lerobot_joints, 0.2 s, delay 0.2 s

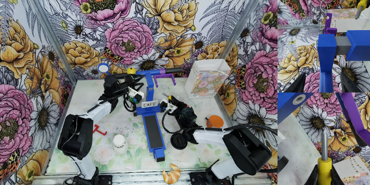R joints 29 88 30 54 19 -57, 395 -141 189, 98 19 -6, 15 -51 85, 20. L joints -17 102 69 35 45 90, 445 39 297, 45 -89 2, 2 -2 -100, 62. Camera -109 72 860, 64 -2 -77, -3 -100 0
{"right_j1.pos": 29.5, "right_j2.pos": 87.6, "right_j3.pos": 29.9, "right_j4.pos": 54.0, "right_j5.pos": 18.8, "right_j6.pos": -56.9, "right_grip.pos": 21, "left_j1.pos": -17.3, "left_j2.pos": 101.6, "left_j3.pos": 69.0, "left_j4.pos": 34.5, "left_j5.pos": 45.4, "left_j6.pos": 89.7, "left_grip.pos": 65}

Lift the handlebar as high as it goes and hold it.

{"right_j1.pos": 24.5, "right_j2.pos": 89.5, "right_j3.pos": 32.4, "right_j4.pos": 56.6, "right_j5.pos": 5.5, "right_j6.pos": -71.0, "right_grip.pos": 7, "left_j1.pos": -17.5, "left_j2.pos": 101.7, "left_j3.pos": 69.0, "left_j4.pos": 33.0, "left_j5.pos": 44.8, "left_j6.pos": 90.2, "left_grip.pos": 66}
